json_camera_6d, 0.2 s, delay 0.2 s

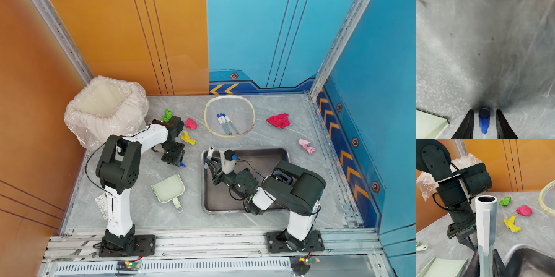R 5 85 868, -70 -58 42, 69 -40 60, 14. L -135 108 1004, 15 59 79, 40 -77 50, 25. Camera 912, -2 -55 -84
{"right": {"position": [0.005, 0.085, 0.868], "rotation": [0.180, -0.714, -0.677, 0.691, -0.398, 0.603], "gripper": 0.014}, "left": {"position": [-0.135, 0.108, 1.004], "rotation": [-0.904, -0.244, 0.352, 0.401, -0.770, 0.497], "gripper": 0.025}}

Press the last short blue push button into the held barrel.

{"right": {"position": [0.005, 0.085, 0.868], "rotation": [0.180, -0.713, -0.677, 0.691, -0.398, 0.603], "gripper": 0.000}, "left": {"position": [-0.127, 0.111, 1.001], "rotation": [-0.902, -0.246, 0.356, 0.405, -0.768, 0.496], "gripper": 0.025}}
